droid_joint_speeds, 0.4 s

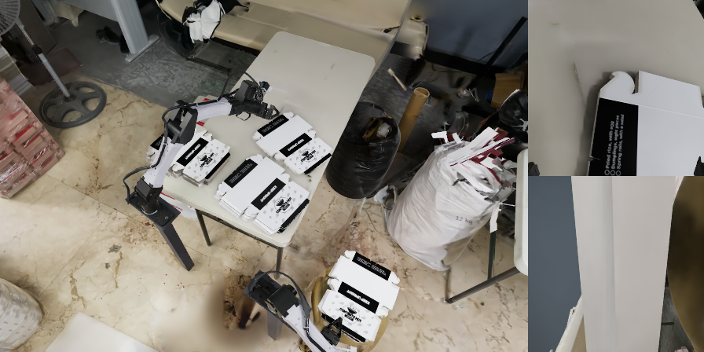R joints -104 184 79 -59 -77 -74, 120 -517 -185, 100 -4 -5, -5 1 -100, 21. L joints -8 138 113 -14 12 -14, 642 189 92, 73 -31 -61, -13 -94 32, 92. Camera -232 -437 1178, 44 33 -83, 60 -80 -1

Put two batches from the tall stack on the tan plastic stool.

[0.00, 0.08, 0.09, -0.01, 0.00, 0.00, 1.00, 0.00, 0.00, 0.00, 0.00, 0.00, 0.00, 0.00]
